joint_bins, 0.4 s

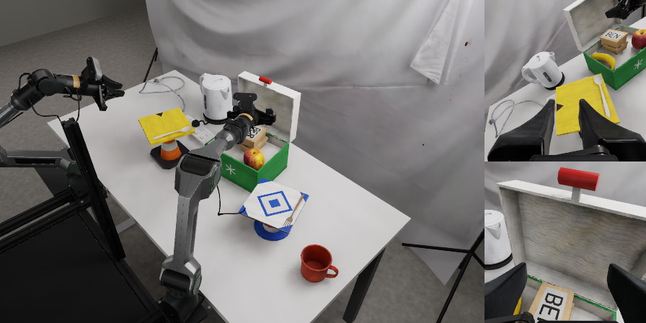R joints 12 116 -93 6 -1 -12, 542 -8 266, 84 45 -29, 50 -86 10, 86. L joints -7 31 -51 1 51 24, 189 277 362, 89 -12 -44, -30 -88 -38, 26. Camera -230 -798 1037, 49 55 -68, 75 -67 0

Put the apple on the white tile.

133 124 126 57 193 201 222 128 128 128 128 128 128 66
